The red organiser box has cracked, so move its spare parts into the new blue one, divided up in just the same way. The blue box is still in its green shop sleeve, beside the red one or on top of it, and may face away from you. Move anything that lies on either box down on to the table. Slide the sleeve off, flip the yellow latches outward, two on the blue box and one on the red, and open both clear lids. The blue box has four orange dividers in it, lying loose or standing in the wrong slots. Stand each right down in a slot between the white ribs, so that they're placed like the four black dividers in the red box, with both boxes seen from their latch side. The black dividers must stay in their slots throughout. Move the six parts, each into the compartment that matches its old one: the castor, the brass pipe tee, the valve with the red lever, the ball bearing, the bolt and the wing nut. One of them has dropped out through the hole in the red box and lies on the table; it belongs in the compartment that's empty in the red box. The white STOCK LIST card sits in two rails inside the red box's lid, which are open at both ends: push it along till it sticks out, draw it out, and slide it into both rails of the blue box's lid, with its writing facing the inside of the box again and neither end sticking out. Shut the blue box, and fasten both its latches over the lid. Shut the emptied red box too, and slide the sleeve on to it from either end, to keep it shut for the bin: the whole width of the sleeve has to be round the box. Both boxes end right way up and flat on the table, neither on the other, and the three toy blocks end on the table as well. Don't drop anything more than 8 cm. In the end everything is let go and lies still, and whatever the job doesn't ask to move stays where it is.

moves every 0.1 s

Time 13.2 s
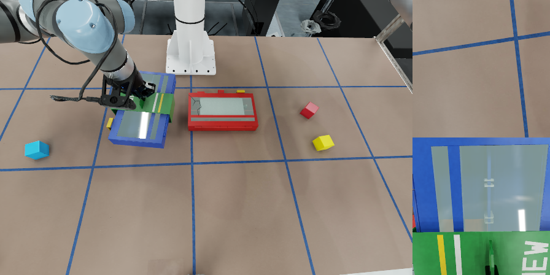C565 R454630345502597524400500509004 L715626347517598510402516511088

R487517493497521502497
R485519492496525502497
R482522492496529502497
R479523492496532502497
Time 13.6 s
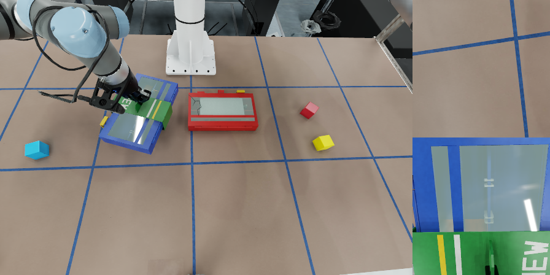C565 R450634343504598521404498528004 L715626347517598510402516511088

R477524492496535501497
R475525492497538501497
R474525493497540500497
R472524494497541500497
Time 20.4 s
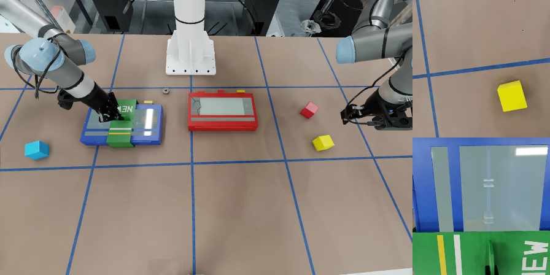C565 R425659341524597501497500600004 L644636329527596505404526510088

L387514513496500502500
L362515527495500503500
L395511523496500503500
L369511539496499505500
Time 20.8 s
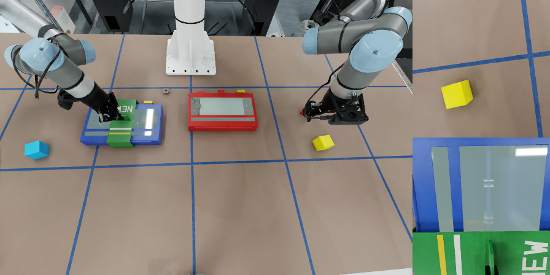C565 R425659341524597501497500600004 L614639334525597501404525510088

L400507532497499504500
L376506549496498507500
L405503540497498506500
L384501557497497508500
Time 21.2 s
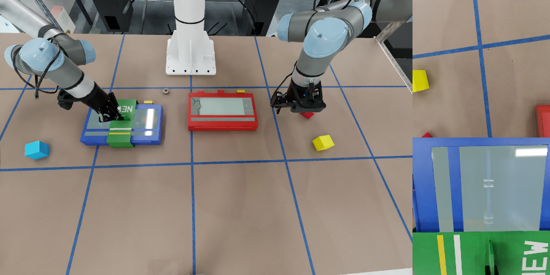C565 R425659341524597501497500600004 L587641343520598499402520508088

L371497572498496510500
L395497562499496509500
L389492573499495510500
L392488579500495511500
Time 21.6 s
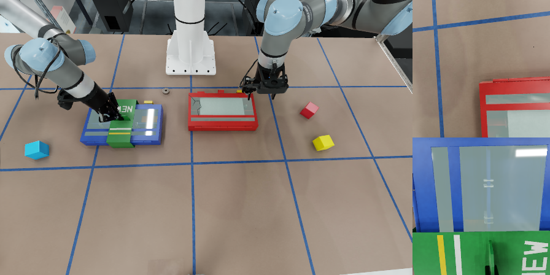C565 R425659341524597501497500600004 L560641359513599498401513504088

L417489564500496509500
L419486567501495510500
L428485564502495509500
L436484559502495509500
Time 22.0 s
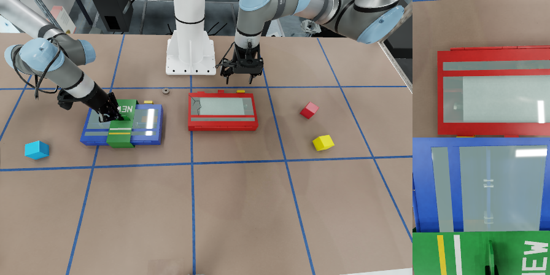C565 R425659341524597501497500600004 L539638375505600499400505500088

L450486548502496507500
L467490533501497505500
L480494520501498503500
L490496511
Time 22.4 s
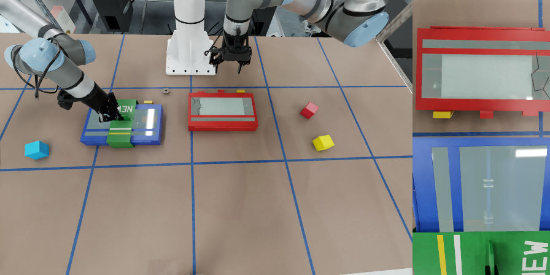C565 R425659341524597501497500600004 L530635384501600500400501497088

L495498505
L497499502
L498499501
hold
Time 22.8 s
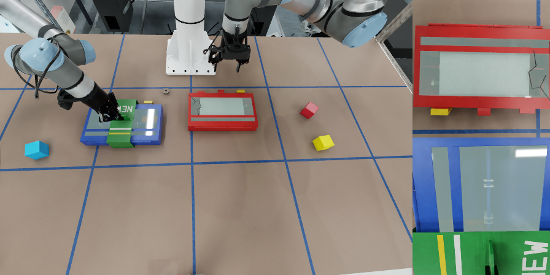C565 R425659341524597501497500600004 L529635385500600500400500497088

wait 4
L498502499
L490507497501501500500
L477516494502501500500
L462526490504501500500
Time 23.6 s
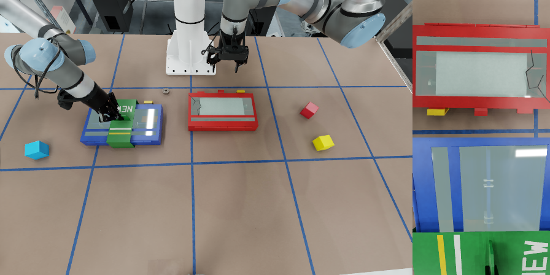C565 R425659341524597501497500600004 L527636384500600501400500497088

L445534486506501500500
L431540483508500500500
L418543479510500499500
L407544477511500499500
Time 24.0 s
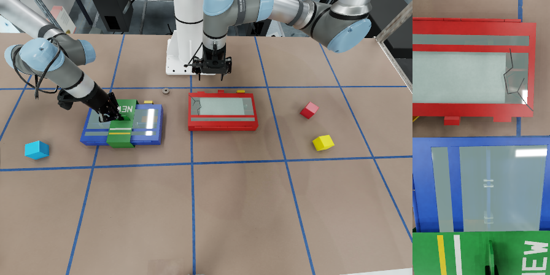C565 R425659341524597501497500600004 L511645381500600507400500498088

L400542476512500499500
L395538475512500500500
L393532476512500500500
L395525477512500501500
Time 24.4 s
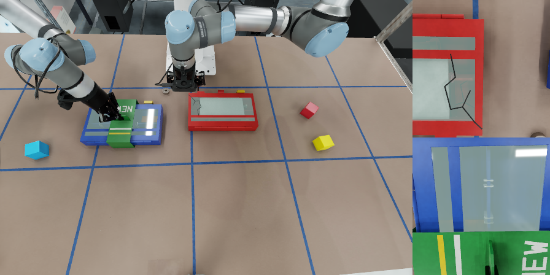C565 R425659341524597501497500600004 L486655376500598517400501498088

L398517479512500501500
L405510481512500501500
L414503484511499501500
L424498486510499500500
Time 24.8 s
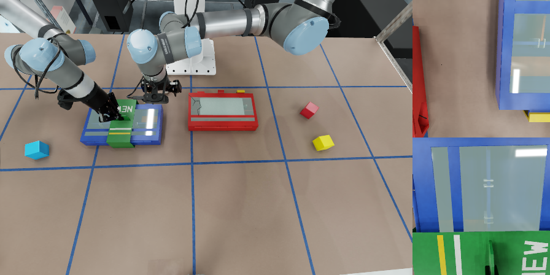C565 R425659341524597501497500600004 L463658371500596527400500498088

L436495489509499500500
L449494491507499500500
L464494493505500500500
L477496495503500501500
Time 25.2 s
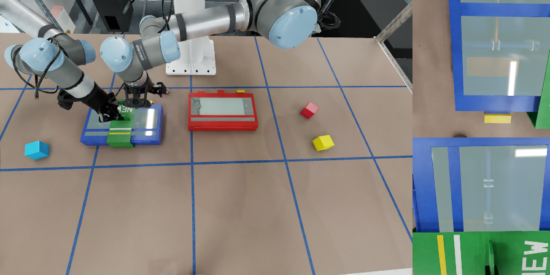C565 R425659341524597501497500600004 L450657370500594533400500497088

L488497496
L494499497
L498500497
L499500498
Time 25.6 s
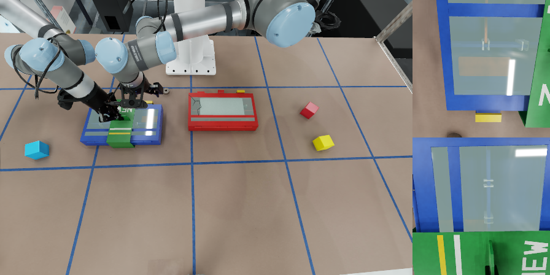C565 R425659341524597501497500600004 L447657369499594534400500498088

L500500498
L500500498
hold
hold
hold
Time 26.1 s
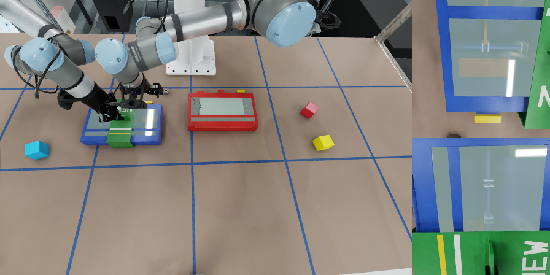C565 R425659341524597501497500600004 L447657369499594534400500498088

hold
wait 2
L499505499501500499465
L498510498502501499465
L497514496503501500465
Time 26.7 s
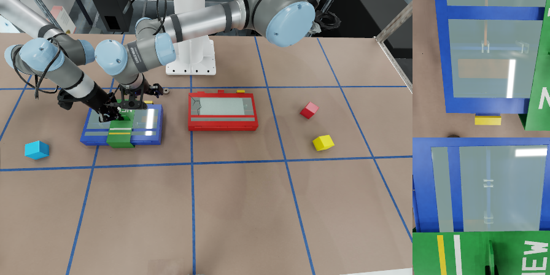C565 R425659341524597501497500600004 L447658368499594535400500498083

L497516496504501500490
L498516498503501500474
L498516500502501500490
L499514502
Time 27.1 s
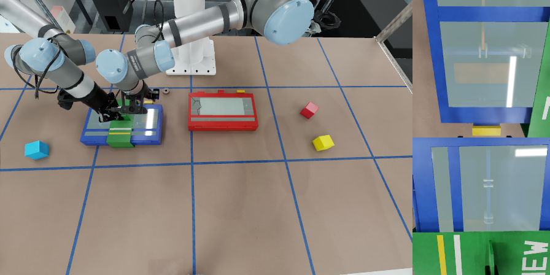C565 R425659341524597501497500600004 L447661368500593537400500499053

L499513503
L499512505
L499511506
L499511506
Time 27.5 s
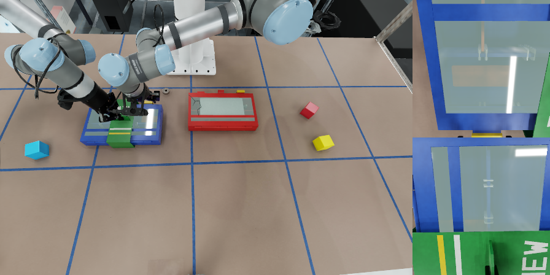C565 R425659341524597501497500600004 L447664368500593537400500499052

L499510506
L500509506
L500508505
L500508505
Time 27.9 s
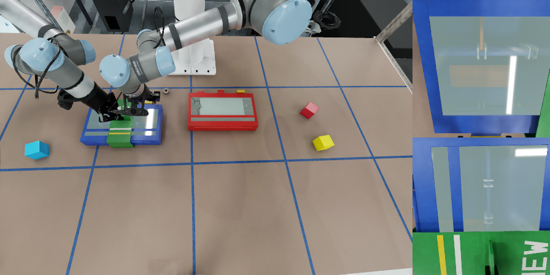C565 R425659341524597501497500600004 L446666369499593537400500499052

L501508505
L501508504
L501507504
L501507504
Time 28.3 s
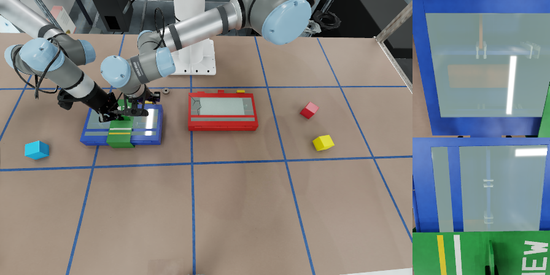C565 R425659341524597501497500600004 L446667369499593537400500499052

L501507504
L501507504
L501507504
L501506504
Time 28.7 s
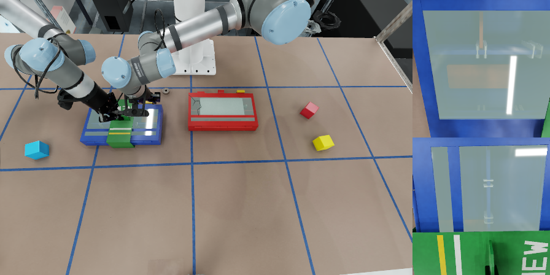C565 R425659341524597501497500600004 L446668370499593537400500499052

L501506504
L501506504
L501505503
L501505503
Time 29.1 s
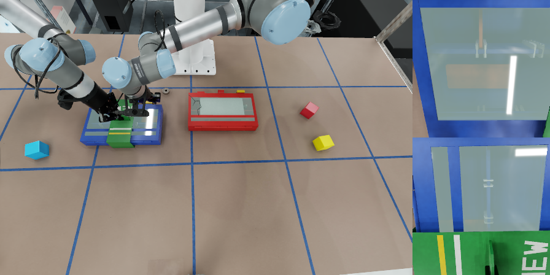C565 R425659341524597501497500600004 L446669370499593537400500499052

L501504503
L501503503
L501501503500500500460
L501500502500500500460
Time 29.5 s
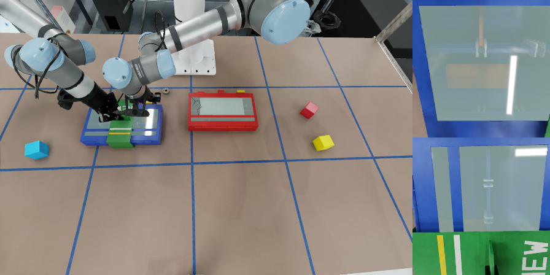C565 R425659341524597501497500600004 L446669370500593537400500499052

L501500502500500500460
hold
L501500501501500500460
L501500501501500500463
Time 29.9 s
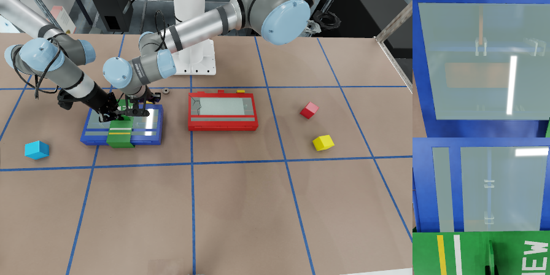C565 R425659341524597501497500600004 L446669371499593537400500499037

L501500501501500500463
L501500500500500500463
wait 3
R497500500
R495500500
R492500500
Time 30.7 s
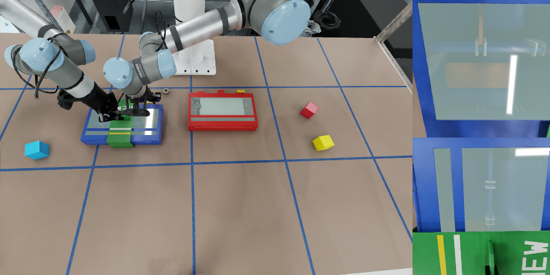C565 R424659341524597501497500600004 L447669371499593537400500499037

R490500500
R486499500
R482499499
R478500499
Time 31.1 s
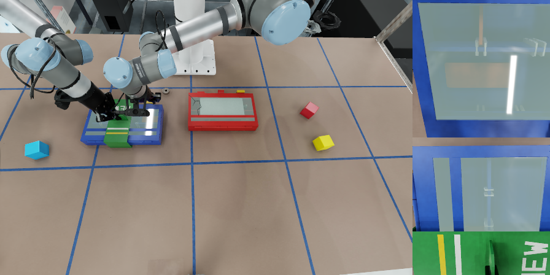C565 R422659341524597501497500600004 L447669371499593537400500499037

R476500499
R475500499
R475499499
R478499499
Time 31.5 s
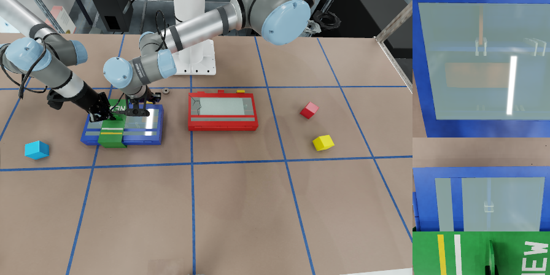C565 R416659341524597501497500600004 L447669371499593537400500499037

R478499499
R477500499
R476500499
R475500499
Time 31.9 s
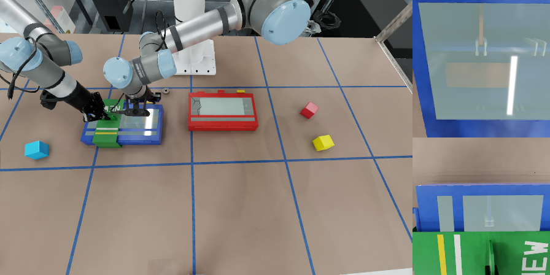C565 R411659341524597501497500600004 L447669371499593537400500499037

R474500499
R474500499
R477500499
R477500500
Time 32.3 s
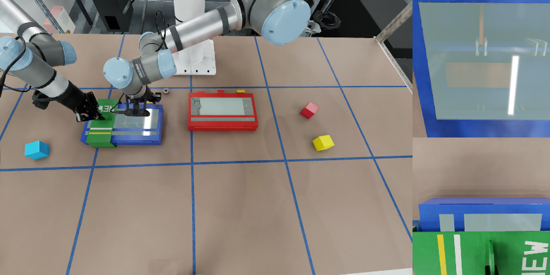C565 R405658340524597500497500600004 L447669371500593537400500499037

R477501500
R475501500
R474501499
R473501499
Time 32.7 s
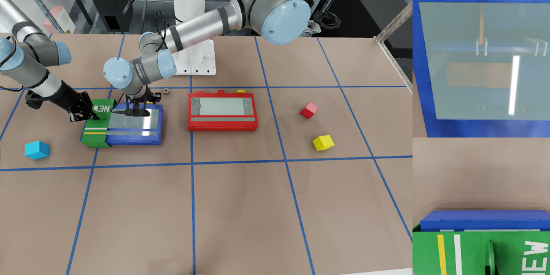C565 R400658340524597500497500600004 L447669371500593537400500499037

R473501499
R477501499
R477501500
R477501500
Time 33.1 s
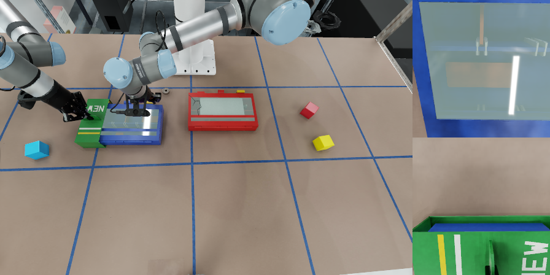C565 R395658340524597500497500600004 L447669371500593537400500499037

R475501500
R474501499
R473501499
R473501499
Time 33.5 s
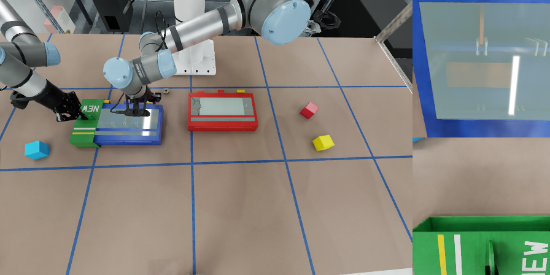C565 R389658340524597500497500600004 L447669371500593537400500499037

R476501500
R476501500
R476501500
R475501500
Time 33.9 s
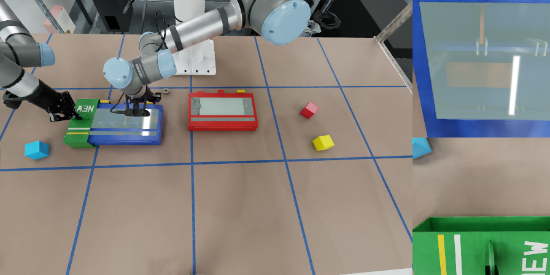C565 R384658340524597500497500600004 L447669371499593537400500499037

R474501500
R474501500
R473501499
R477501500
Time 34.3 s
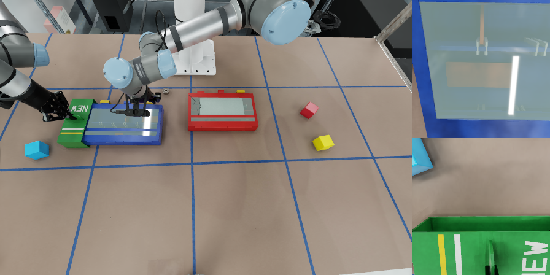C565 R378658340524597500497500600004 L447669371500593537400500499037

R477501500
R476501500
R475501500
R474501500
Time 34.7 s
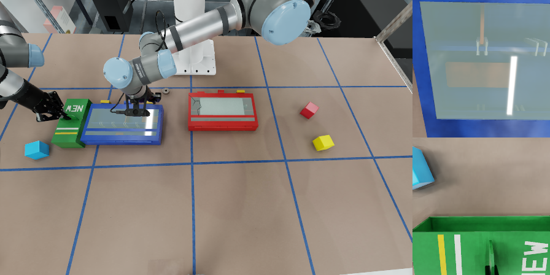C565 R373658339524597500497500600004 L447669371500593537400500499037

R473501500
R473501500
R477501500
R483501500
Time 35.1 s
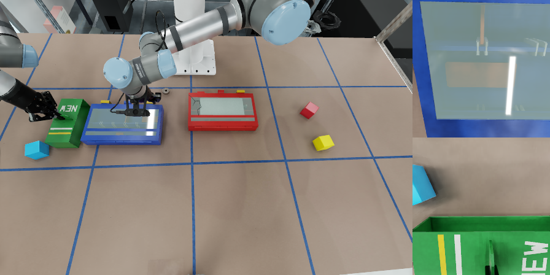C565 R367658339524597500497500600004 L447669371500593537400500499037

R488501500
R493501501501500500525 L499498500
R495500501501500500525 L500496500
R497494501501500500540 L500496500499500500490
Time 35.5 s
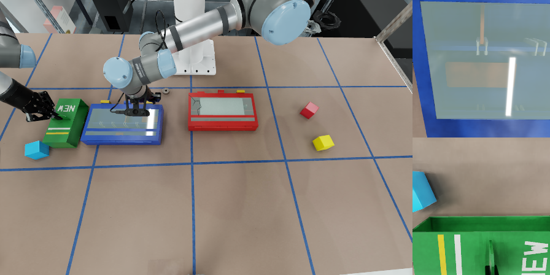C565 R365658339525597501497500600010 L446669371499593537400500499037

R497488501500500500540 L500497501497500500490
R498483501500500500537 L501499501495500500490
R499479500500500500523 L502502501494500499490
R499477500500500500512 L502504503494500499490
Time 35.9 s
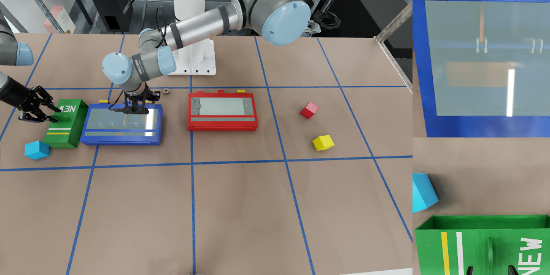C565 R365655339525597501497500600047 L446668370499594534400499499037

R499477500500500500509 L502504503494500499490
R500482501 L502505503491500499490
R500488501 L502505504487500499490
R500493501 L502506504484500499490
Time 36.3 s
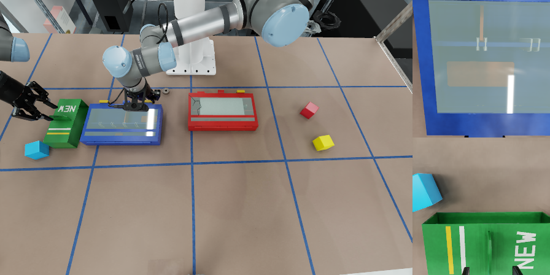C565 R365650339525597501497500600053 L446668371500596527400500499037

R500497501 L502506504482500499490
L502507504481500500490
L502507504481500500490
L502507503480500500490
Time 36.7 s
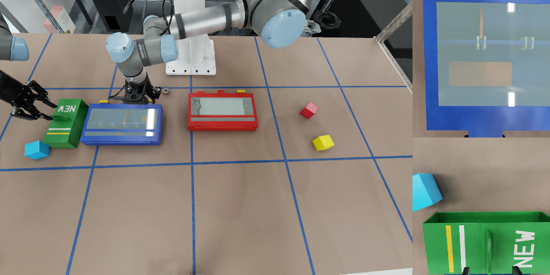C565 R365650339525597501497500600053 L446669371500599512400500499037

L502507503480499500490
L501508503480499499490
L501509503480499499490
L501507502485500499515
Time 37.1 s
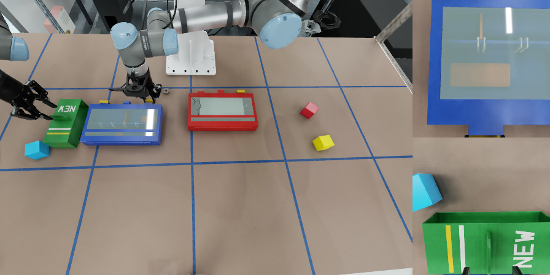C565 R365650339525597501497500600053 L446671372500600495400500499037

L502505502489500499515
L502500502494500500515
L502496502497500500515
L502493502499500500515
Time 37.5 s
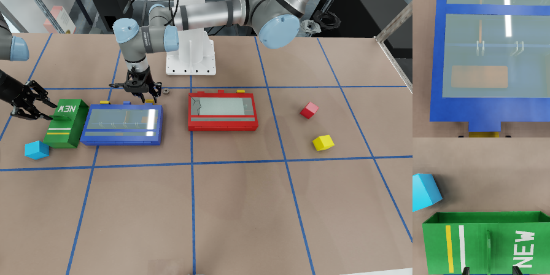C565 R365650339525597501497500600053 L446670372500599488400500499052

L503493503
L503493503
L503493503
L503494503
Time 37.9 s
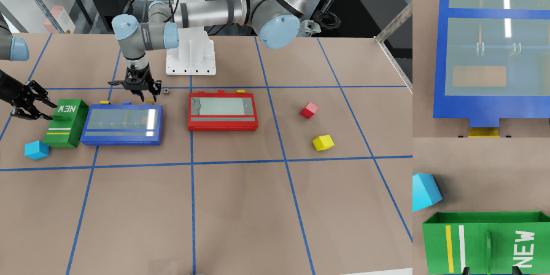C565 R365650339525597501497500600053 L446668372500599488400499499052

L503495503
L502496503
L502496503
L502497503
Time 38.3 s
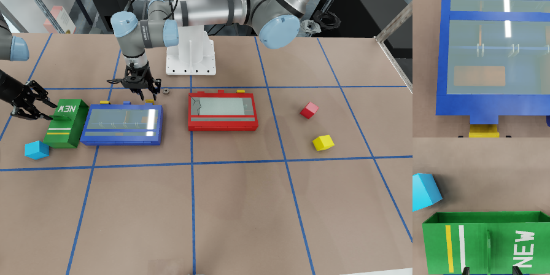C565 R365650339525597501497500600053 L446666372500599488400499499052

L502497503
L502498503
L502498503
L502498502
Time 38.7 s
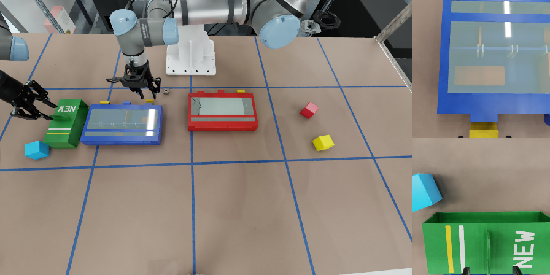C565 R365650339525597501497500600053 L446665372500599488400499499052

L502499502
L502499502
L502499502
L502498502
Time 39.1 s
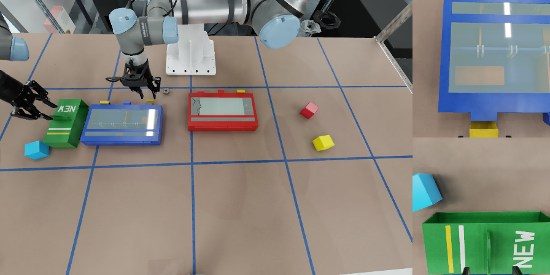C565 R365650339525597501497500600053 L446664373500599488400500499052

L502498502
L502498502
L502498502
L502499502
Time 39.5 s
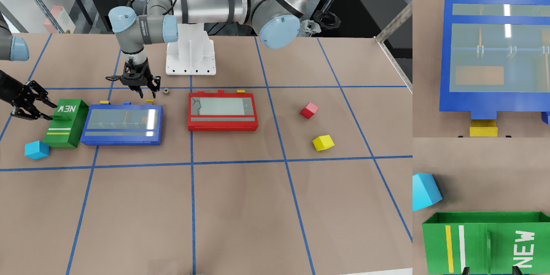C565 R365650339525597501497500600053 L446663373500599488400500499052

L502500502
L502501502
L502502502
L502503502
L502503502
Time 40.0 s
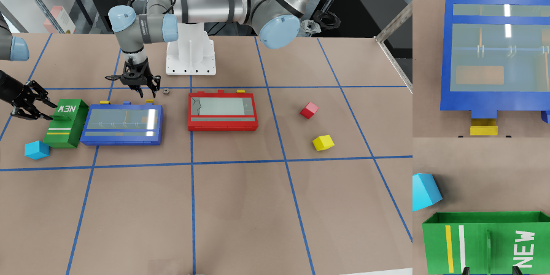C565 R365650339525597501497500600053 L446663373500599488400500499052

L502502501
hold
hold
hold
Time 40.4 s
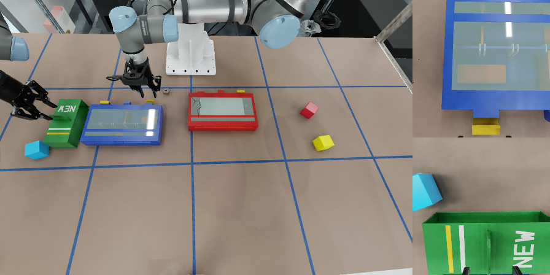C565 R365650339525597501497500600053 L447663373500599488400500499052

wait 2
L507500497
L527500491
L556499484501500500500
L588496476503500499500
L616490474504500499500
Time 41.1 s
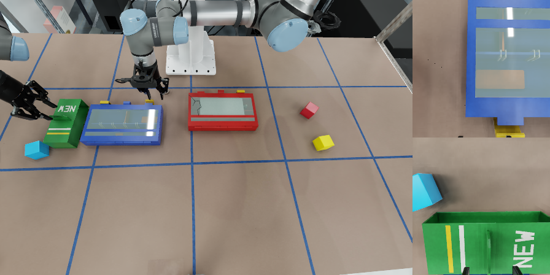C565 R365650339525597501497500600053 L458663370500599489400500499052

L633483475504500499500
L607484482503500500500
L606478487503500500500
L595476492
